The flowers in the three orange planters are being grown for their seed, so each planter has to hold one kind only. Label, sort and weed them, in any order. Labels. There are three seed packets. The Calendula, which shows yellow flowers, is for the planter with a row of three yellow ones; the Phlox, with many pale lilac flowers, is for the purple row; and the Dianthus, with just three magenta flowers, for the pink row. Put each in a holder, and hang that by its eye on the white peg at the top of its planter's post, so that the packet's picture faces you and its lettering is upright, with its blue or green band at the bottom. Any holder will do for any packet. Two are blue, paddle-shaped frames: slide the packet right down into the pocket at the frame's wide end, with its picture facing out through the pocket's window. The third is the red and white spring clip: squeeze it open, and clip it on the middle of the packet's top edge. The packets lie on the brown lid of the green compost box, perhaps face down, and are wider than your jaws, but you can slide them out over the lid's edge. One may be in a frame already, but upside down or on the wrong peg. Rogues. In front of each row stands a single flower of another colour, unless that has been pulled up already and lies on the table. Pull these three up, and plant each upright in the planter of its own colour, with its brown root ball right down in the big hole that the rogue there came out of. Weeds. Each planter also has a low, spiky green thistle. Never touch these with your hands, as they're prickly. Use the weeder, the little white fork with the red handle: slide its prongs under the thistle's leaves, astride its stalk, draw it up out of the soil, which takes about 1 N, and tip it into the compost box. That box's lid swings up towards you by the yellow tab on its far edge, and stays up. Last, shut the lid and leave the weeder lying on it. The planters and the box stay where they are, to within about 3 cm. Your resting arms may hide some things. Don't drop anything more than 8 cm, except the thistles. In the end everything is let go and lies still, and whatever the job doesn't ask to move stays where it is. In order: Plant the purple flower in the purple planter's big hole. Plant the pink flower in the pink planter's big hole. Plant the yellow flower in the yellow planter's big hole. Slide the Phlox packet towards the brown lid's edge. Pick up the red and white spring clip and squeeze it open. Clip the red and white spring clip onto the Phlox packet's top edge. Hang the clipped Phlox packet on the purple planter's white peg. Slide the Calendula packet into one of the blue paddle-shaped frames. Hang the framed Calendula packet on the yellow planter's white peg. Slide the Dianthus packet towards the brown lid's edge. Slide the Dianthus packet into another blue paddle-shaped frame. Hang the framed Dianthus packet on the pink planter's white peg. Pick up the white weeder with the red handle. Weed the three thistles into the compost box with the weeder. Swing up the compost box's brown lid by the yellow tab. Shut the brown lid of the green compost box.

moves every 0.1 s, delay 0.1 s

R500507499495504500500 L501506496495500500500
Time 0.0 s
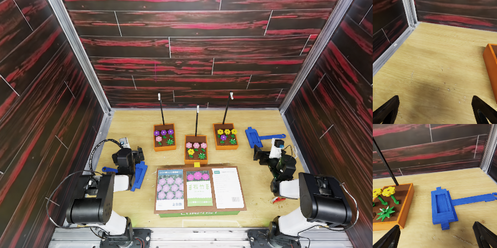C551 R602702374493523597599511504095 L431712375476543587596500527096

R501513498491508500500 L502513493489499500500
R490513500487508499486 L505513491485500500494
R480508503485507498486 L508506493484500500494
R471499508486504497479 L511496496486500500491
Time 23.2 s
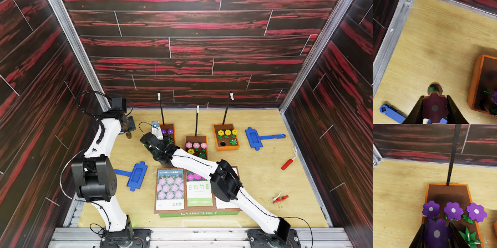C551 R468701390483547587598500519031 L430689391484586549594499534030

R500492498496498499490
R501498498497498500490
R500501498497498500490
hold
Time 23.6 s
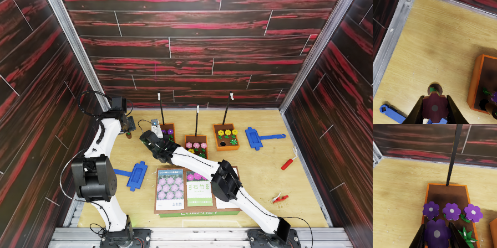C551 R468699390483549586598499520031 L430689391484586549594499534030

R499498499
R499496499
R499495499
R499495500
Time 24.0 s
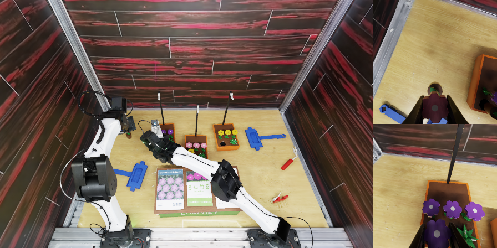C551 R468701390482551584598499521031 L430689391484586549594499534030

R499494500
R499493500
R499493501
R500493501
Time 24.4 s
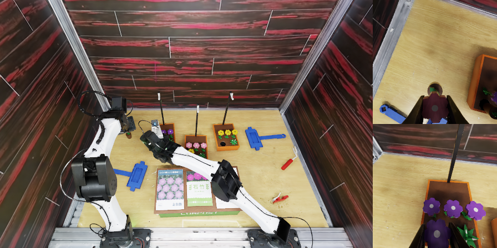C551 R468700389482551584598500522031 L430689391484586549594499534030

R500495501
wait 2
R500500502
R499500505501501500490
R499500505
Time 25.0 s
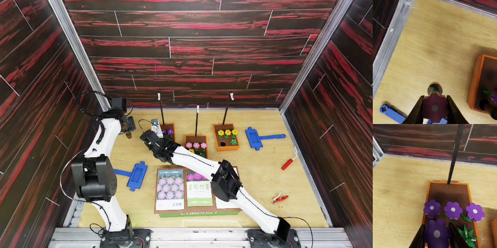C551 R468699390481551584598500521031 L430689391484586549594499534030

R499503504
R501513501
R501517500498501496490
R501516500498501496490
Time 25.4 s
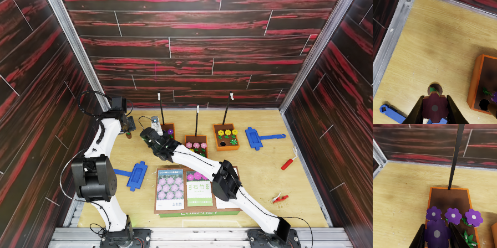C551 R467695391480548585598503521031 L430689391484586549594499534030

R501516500499500497490
R502515499499500497490
R502510499
R499494501
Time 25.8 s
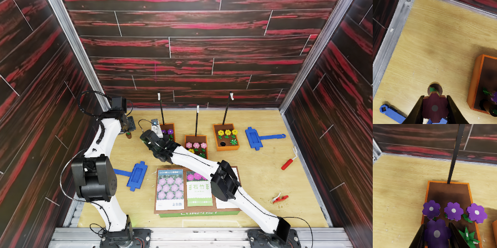C551 R468702391482551584598499521031 L430689391484586549594499534030

R499492501
R499492501
R499492501
R499493501
R500493501
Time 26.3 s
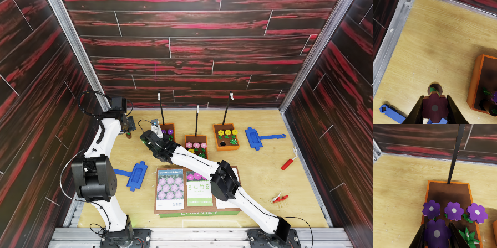C551 R468701391482551584598500521031 L430689391484586549594499534030

R500494500
R500494500
R501495500
R501496500
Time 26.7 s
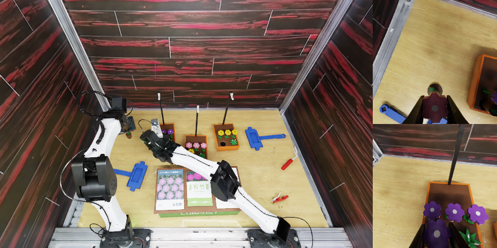C551 R467701391482550584598500521031 L430689391484586549594499534030

R501496500
R501496500
R501496500
R501496500
R501496500
R500496500
R500497500
hold
R500502500
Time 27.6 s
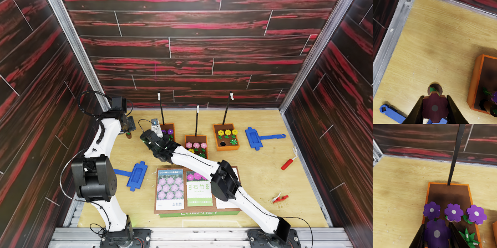C551 R467700391482550585598500521031 L430689391484586549594499534030

R500505500
R500508500
R499510500
R499507501
R499509501
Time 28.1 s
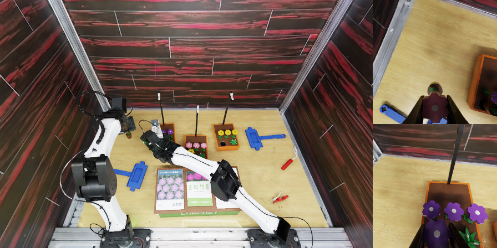C551 R468701391482550585598500521031 L430689391484586549594499534030

R499512500
R500515500
R500518499
R500517500
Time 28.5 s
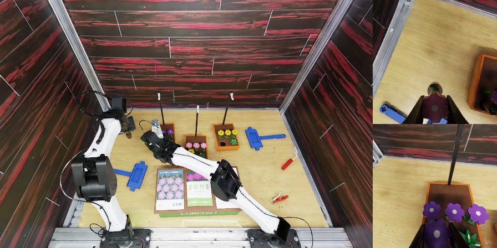C551 R468701391481549585598501521031 L430689391484586549594499534030

R499520500
R499523500
R499526500
R499529500
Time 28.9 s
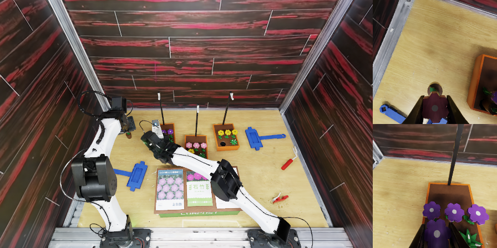C551 R467701391481548586598502521031 L430689391484586549594499534030

R500529499497500497490
R500529498496499496490
R501529497496499496490
R500529497496499496490
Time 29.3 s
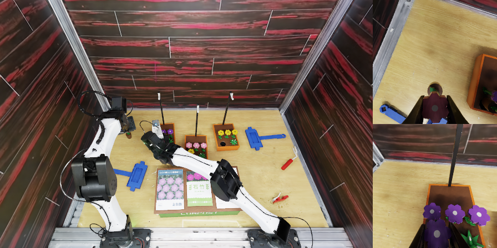C551 R467701392481546587598503520031 L430689391484586549594499534030

R500529497496499496490
R500529497496499496490
R500528497496499496490
R500528498496499496490
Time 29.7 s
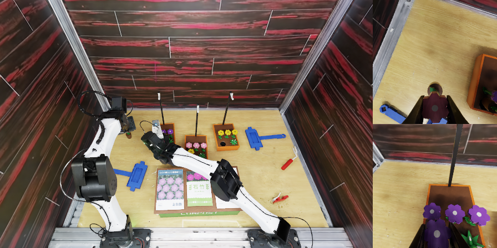C551 R467701392481546587598503520031 L430689391484586549594499534030

R501527498496499496490
R501527497495499496490
R501522497495499496490
R501517497495499495490
